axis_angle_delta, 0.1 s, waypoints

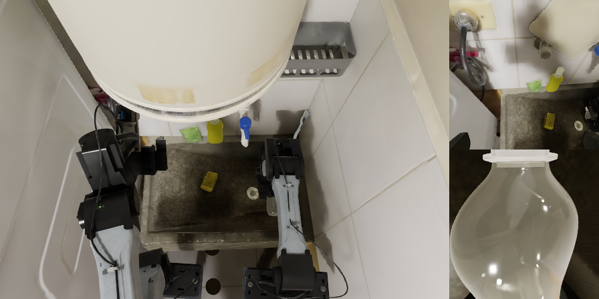R 369 -193 -127, 2 -31 -95, 13 -94 31, 59. L 273 201 478, 83 0 -56, 1 -100 1, 92. Camera -42 4 1097, 44 1 -90, 6 -100 1

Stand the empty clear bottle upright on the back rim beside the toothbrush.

right position: -1.2 1.7 0.5; rotation: 0.99 -0.12 0.04 2.2; gripper: 5.5
left position: 0.0 0.0 0.0; rotation: 0.07 -0.97 -0.24 0.1
